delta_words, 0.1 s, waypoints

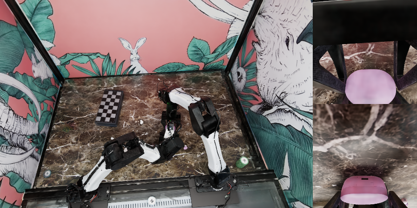R 72 954 485, -2 95 -31, 99 -2 -13, 59. L 69 974 464, 14 42 89, 99 1 -16, 57. Camera 986, -1 83 56, 100 1 0

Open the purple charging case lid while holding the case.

R left 1 up 6 away 4 tipaway 0 close 3 L down 4 near 1 tipaway 0 close 6
